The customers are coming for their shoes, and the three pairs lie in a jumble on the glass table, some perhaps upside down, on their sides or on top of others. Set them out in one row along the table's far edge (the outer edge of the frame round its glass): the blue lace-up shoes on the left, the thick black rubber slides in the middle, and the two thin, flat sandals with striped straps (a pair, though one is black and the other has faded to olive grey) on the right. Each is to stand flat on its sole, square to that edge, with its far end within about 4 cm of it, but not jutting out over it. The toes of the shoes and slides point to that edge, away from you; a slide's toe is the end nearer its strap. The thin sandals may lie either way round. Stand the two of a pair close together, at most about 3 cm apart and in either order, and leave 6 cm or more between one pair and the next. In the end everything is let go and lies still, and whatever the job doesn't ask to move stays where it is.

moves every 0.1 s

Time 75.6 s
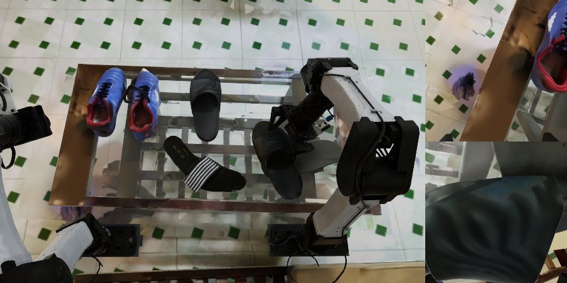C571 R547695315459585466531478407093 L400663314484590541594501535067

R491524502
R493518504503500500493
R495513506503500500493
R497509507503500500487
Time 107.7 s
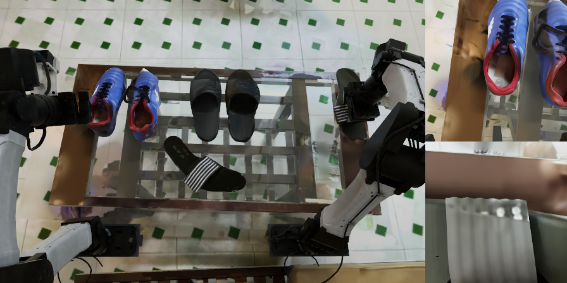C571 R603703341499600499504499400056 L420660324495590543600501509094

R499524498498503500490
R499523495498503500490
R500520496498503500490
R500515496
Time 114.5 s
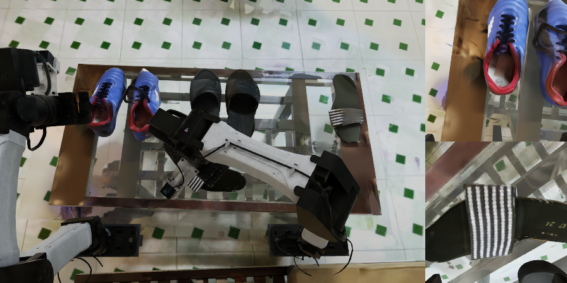C571 R495690298500600502424499565085 L420660324496590543600501509094

R499500496
R499501497
R500501498
hold
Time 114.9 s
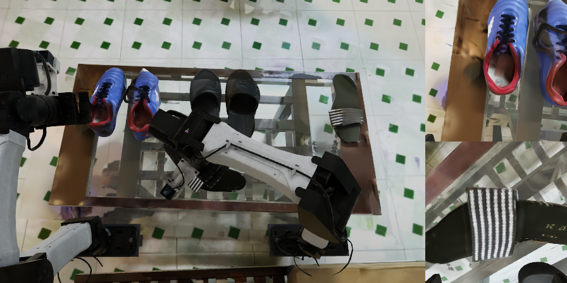C571 R495690297500600501424499565085 L420660324496590543600501509094

hold
hold
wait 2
R500513500
R500525500
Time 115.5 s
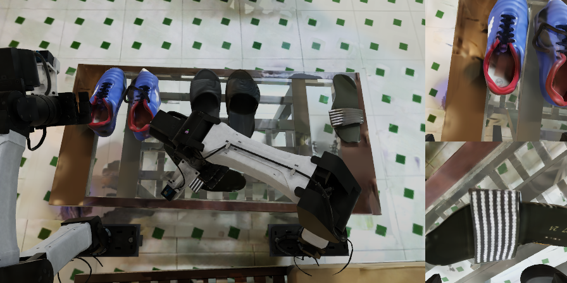C571 R496692296501600500424501565085 L420660324496590543600501509094

R499537501
R494540504
R490537506502500503500
R489533507502500503500
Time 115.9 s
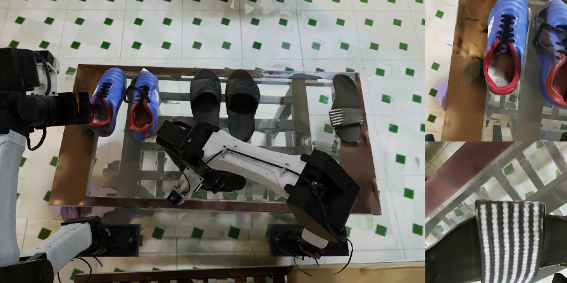C571 R498702295502600500424502565085 L420660324496590543600501509094

R489529507501500503500
R491527505
R492521505501500502491
R493515505501501501491
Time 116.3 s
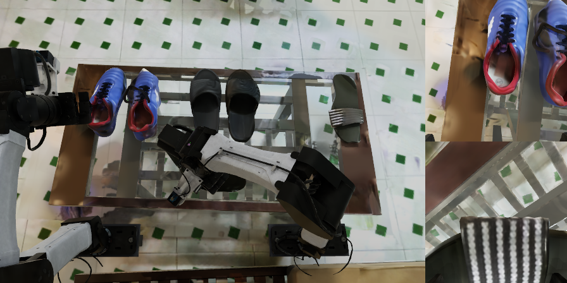C571 R497707296500600500424500565080 L420660324496590543600501509094

R494511504501501501485
R495509504500500500490
R496509503500500500487
R497509503500500500492
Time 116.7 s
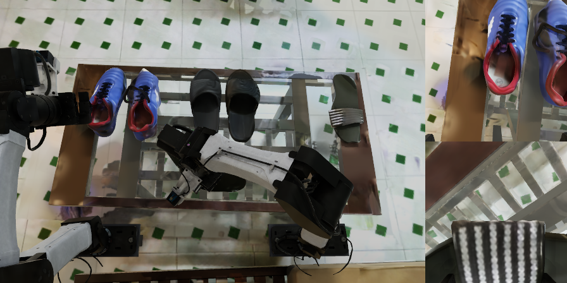C571 R496709296500600501424499565063 L420660324496590543600501509094

R497508503500501500489
R498505502500500500493
R500502501500501500487
R501501500500501500491
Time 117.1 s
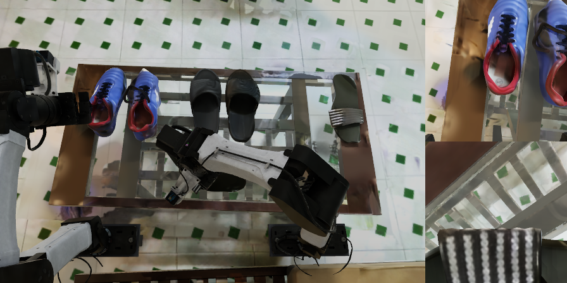C571 R495710297499600501424499565053 L420660324496590543600501509094

R501500500500500499483
R501500500500500500484
R501500500500500500460
R501500500500500500460
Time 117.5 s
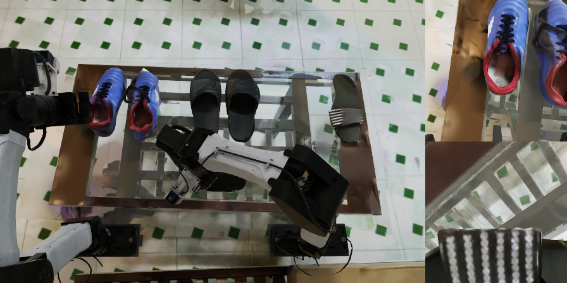C571 R495710297499600501424499565052 L420660324496590543600501509094

R501501500500500499460
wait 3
R501488500
R501476500
R503454501500501499490
R504434503
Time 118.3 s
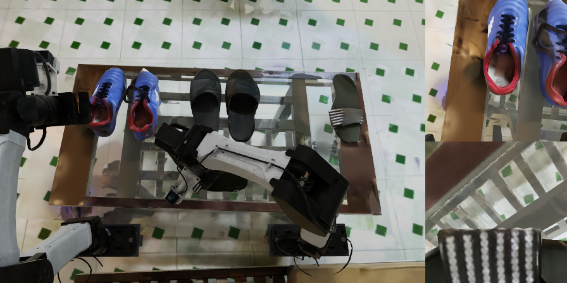C571 R495706297502600499424502565052 L420660324496590543600501509094

R521423505501506501490
R541418505501509500490
R565428508500516498490
R576440510499520497490
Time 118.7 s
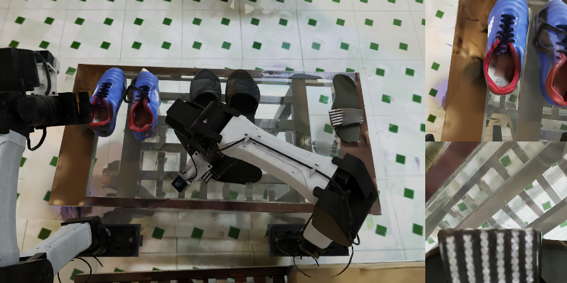C571 R506685300501600500432501573052 L420660324496590543600501509094

R576459524500524500490
R573473536503528503490
R567488547505529505490
R559495552508527507490
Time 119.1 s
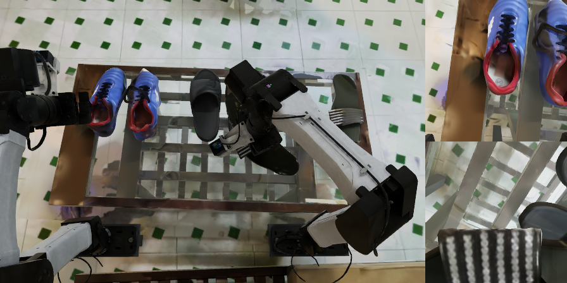C571 R531679313500600500461500592052 L420660324496590543600501509094

R554500555510525507490
R552502557511523506490
R554508556508523503490
R555516555504522501490
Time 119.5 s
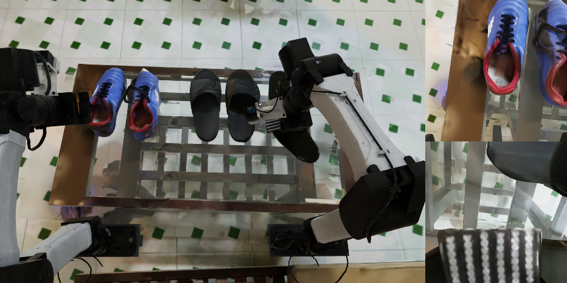C571 R552683328499600504491496600052 L420660324496590543600501509094

R556522552501522499490
R556523550501521498490
R547525540501517498490
R539528531502513497490
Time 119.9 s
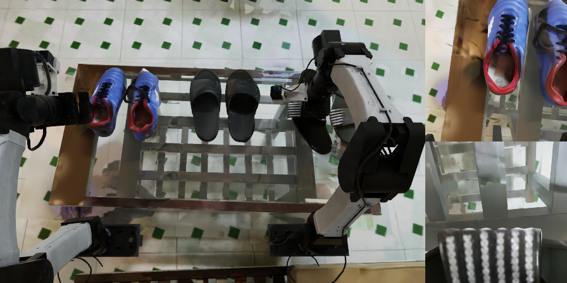C571 R570695339500600497514503599052 L420660324496590543600501509094

R524524520503508497490
R513519516505504497490
R506509511505502498490
R504503508504501498490
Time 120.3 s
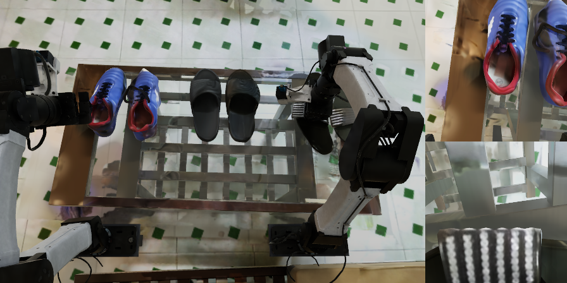C571 R574702341500600497519503598052 L420660324496590543600501509094

R503498508504501498490
R503497506503501498490
R503497505503501498490
R503497504
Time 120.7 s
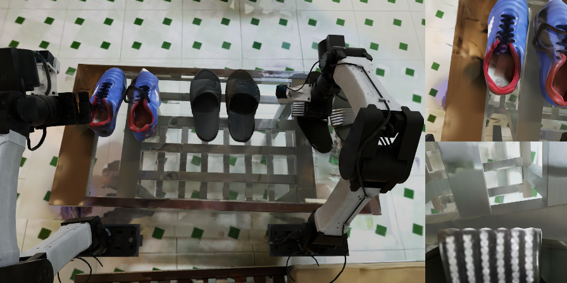C571 R574702342501600499519501598052 L420660324496590543600501509094

R503497504
R502497502
R501497501
R500497501
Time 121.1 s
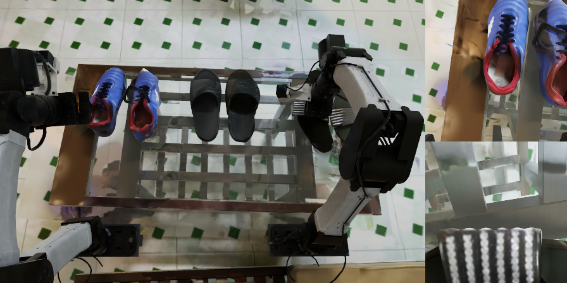C571 R575703343502600500520500598052 L420660324496590543600501509094

R500497500
R500497500
R500497500
R500497500
R500496501
R500496501
R500496501
R500497501
R500498501
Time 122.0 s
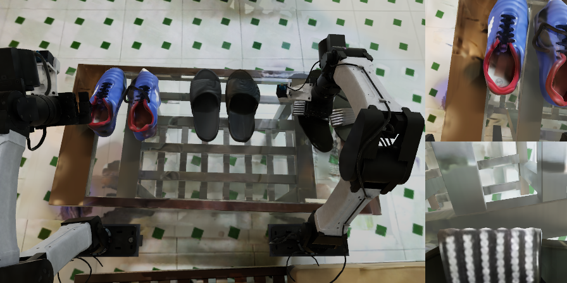C571 R575702343502600500520499598052 L420660324496590543600501509094

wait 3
R499507500500499501490
R499515501
R499520500
R499522500499499502490
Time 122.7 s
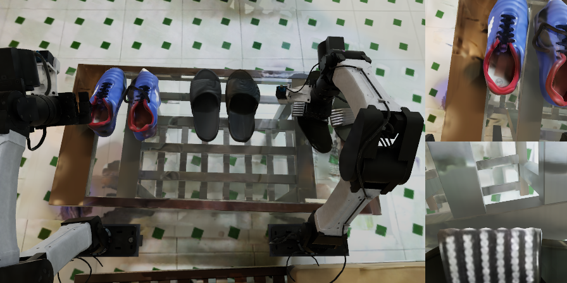C571 R575704343502600501520498598052 L420660324496590543600501509094

R499522501
R498523502
R498521500
R498519499497499502490
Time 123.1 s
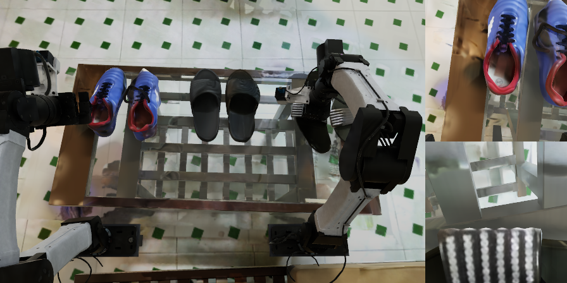C571 R575706344502600503520496598052 L420660324496590543600501509094

R498517498497499502490
R498516498497499502490
R498516497496499502490
R498515497496499502490
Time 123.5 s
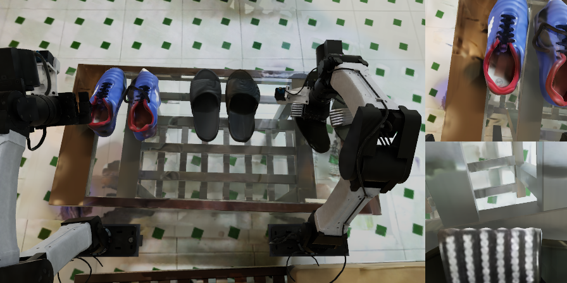C571 R575708344502600503519497598052 L420660324496590543600501509094

R498513497497499502517
R499507497498499501517
R499502499499500501516
hold
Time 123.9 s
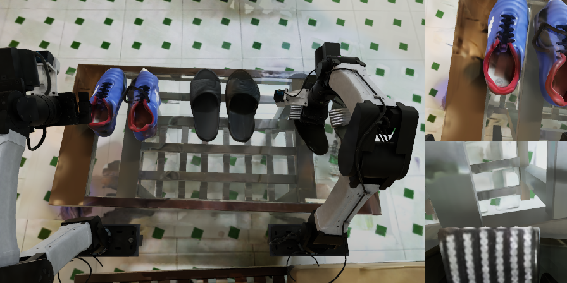C571 R575710343501600501519499598067 L420660324496590543600501509094

hold
hold
hold
hold
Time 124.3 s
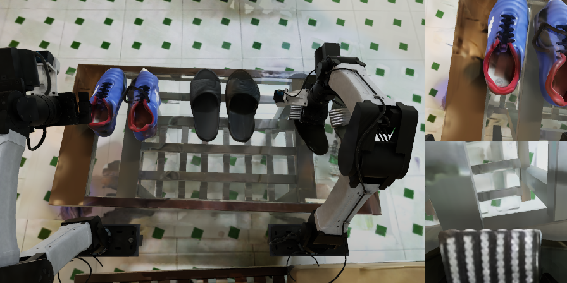C571 R575710343500600501519499598068 L420660324496590543600501509094

hold
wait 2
R501489499
R501479500
R500466500501502500500
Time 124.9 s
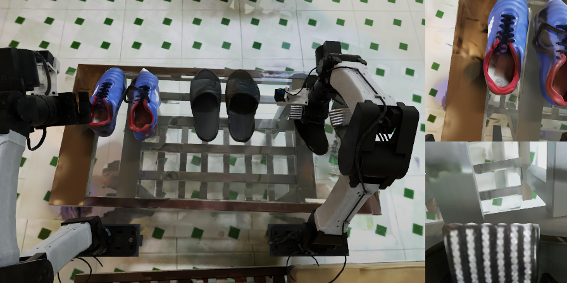C571 R575708344500600500519500598068 L420660324496590543600501509094

R500457498503505500500
R500449492506517500500
R501442489511529501500
R501439486514539503500
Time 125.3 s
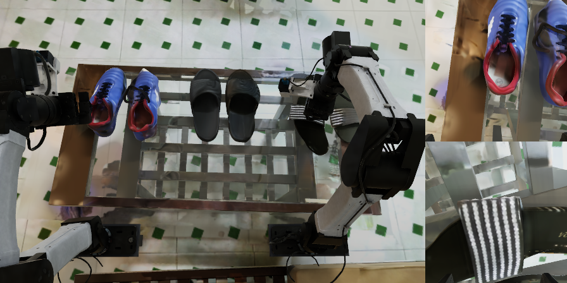C571 R575695343501600505534495594068 L420660324496590543600501509094

R502442485515545504500
R501450480514548507500
R500457478513549509500
R500460476513549511500
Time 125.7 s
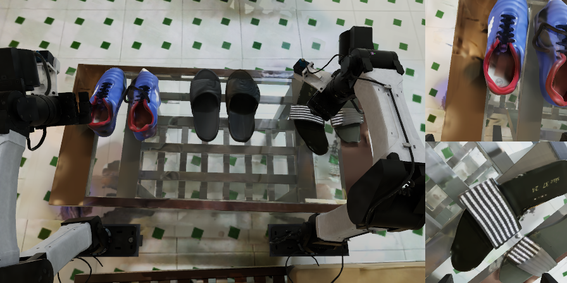C571 R575679338501598520571485569068 L420660324496590543600501509094

R500460477514549512500
R500461476515549514500
R500463477516549515500
R501468478515544515500
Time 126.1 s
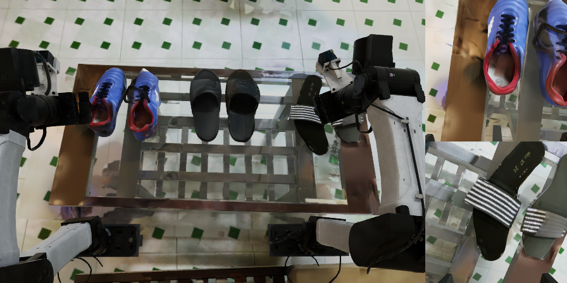C571 R575667330502595532595488529068 L420660324496590543600501509094

R501472481514540514500
R501480486511531512500
R501485490509525510500
R501491495507516507500
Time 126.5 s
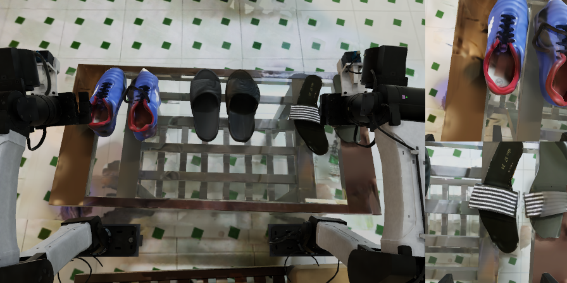C571 R575661325503592539600497499068 L420660324496590543600501509094

R501494498505510504500
R501496500505506502500
R501496501505504500500
R501495502505503500500
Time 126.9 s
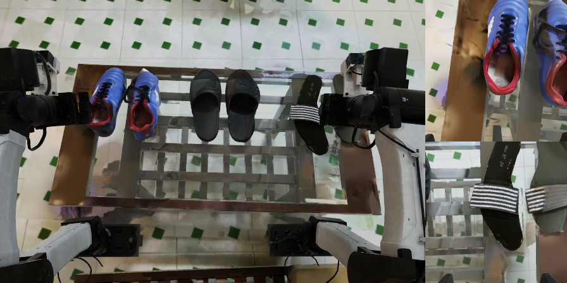C571 R575662324502592539600500493068 L420660324496590543600501509094

R501494502505502499500
R502493503505501499500
R502495504504501499500
R502498504503501499500
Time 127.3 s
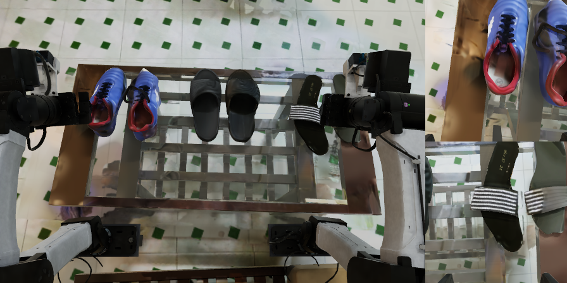C571 R575660324503591542600501492068 L420660324496590543600501509094

R501500504
R501500502
hold
hold
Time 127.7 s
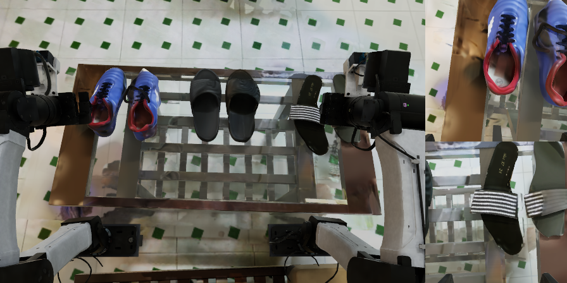C571 R575660325503590543600501492068 L420660324496590543600501509094

hold
hold
hold
hold
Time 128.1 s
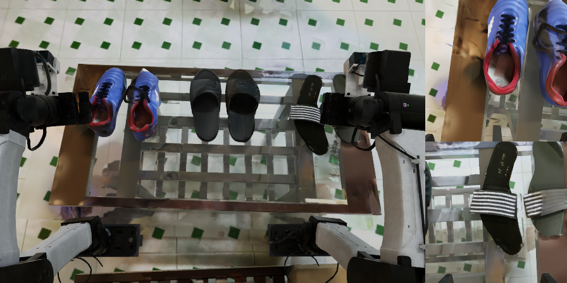C571 R575660325503590543600500492068 L420660324496590543600501509094

hold
hold
hold
hold
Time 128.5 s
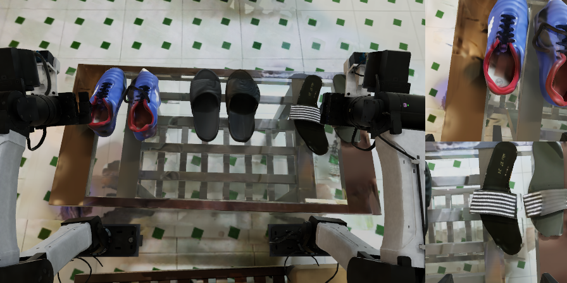C571 R575660325503590543600500492068 L420660324496590543600501509094

hold
hold
hold
hold
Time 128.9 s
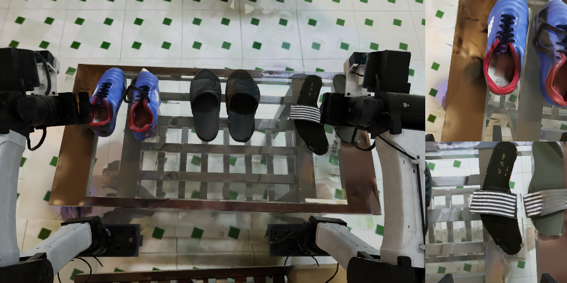C571 R575660325503590543600500492068 L420660324496590543600501509094

done
